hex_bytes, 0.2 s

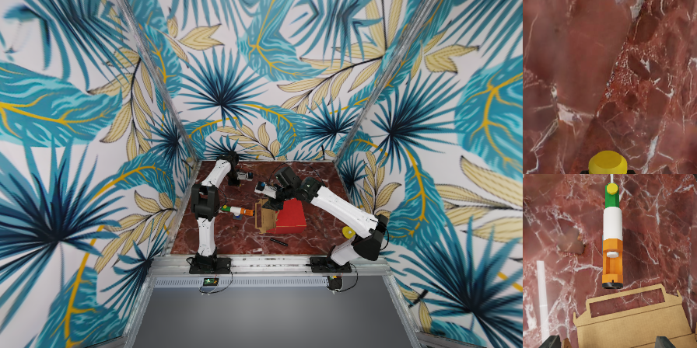R 28 620 334, -64 75 13, 18 -1 98, 56. L -137 772 537, 17 98 10, 5 10 -99, 20. Camera 890, 1 78 63, 100 -2 0

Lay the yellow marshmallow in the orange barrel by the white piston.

7C37AD6E47F08617F064F8AF90A7A47C480386BDA2
